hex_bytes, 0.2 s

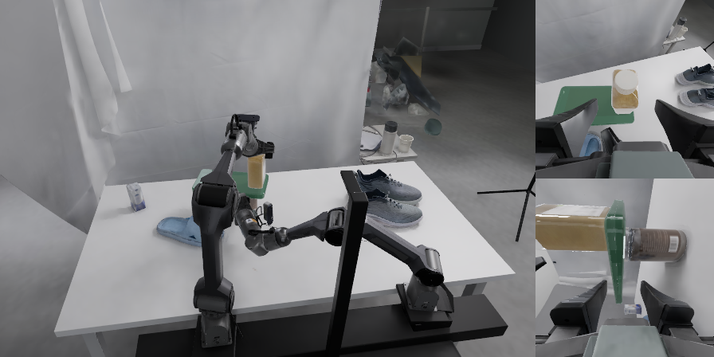R -102 812 1057, -34 2 94, 0 100 -2, 57. L -43 638 1100, 16 70 69, 98 -3 -19, 92. Camera 932, 0 56 83, 100 0 0

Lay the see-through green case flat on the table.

7FD7F680580080080078C7FB7FE8018008008001C7
